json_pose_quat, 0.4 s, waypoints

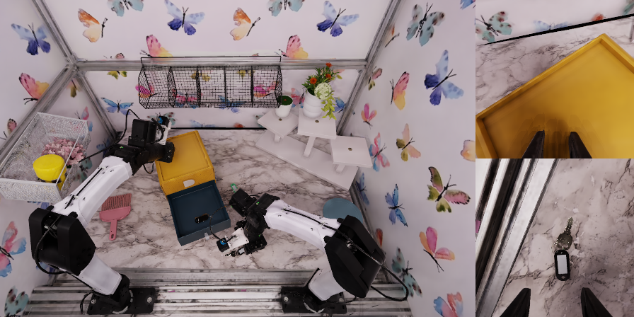R 152 -89 77, -12 22 -97, 91 42 -2, 45. L 451 186 237, 70 -18 -69, -25 -97 -1, 21. Camera -117 -62 893, 62 0 -78, 0 -100 0
{"right": {"position": [0.152, -0.089, 0.077], "rotation": [0.112, -0.537, -0.834, -0.061], "gripper": 0.045}, "left": {"position": [0.451, 0.186, 0.237], "rotation": [0.047, 0.911, -0.119, 0.392], "gripper": 0.021}}

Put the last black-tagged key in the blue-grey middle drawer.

{"right": {"position": [0.160, -0.086, 0.028], "rotation": [0.111, -0.545, -0.828, -0.065], "gripper": 0.046}, "left": {"position": [0.437, 0.190, 0.211], "rotation": [0.043, 0.928, -0.121, 0.349], "gripper": 0.020}}
